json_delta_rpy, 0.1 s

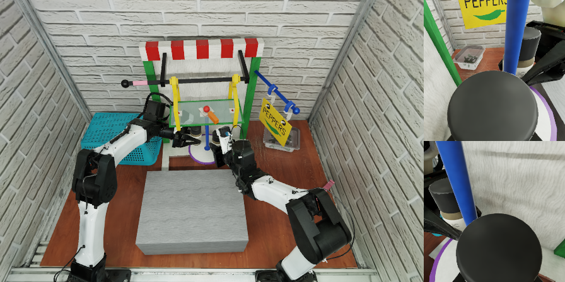R 430 -79 208, 84 48 -26, 49 -87 0, 42. L 463 -3 205, 0 -96 -29, -100 1 -3, 42. Camera -115 -57 903, 62 0 -78, 0 -100 1

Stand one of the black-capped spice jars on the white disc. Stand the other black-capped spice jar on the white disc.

{"right": {"position": {"x": 0.4, "y": -0.3, "z": -1.2}, "grip": 0.00}, "left": {"position": {"x": 0.6, "y": 0.2, "z": -0.4}, "rotation": {"roll": -0.4, "pitch": -0.4, "yaw": 0.1}, "grip": 0.00}}
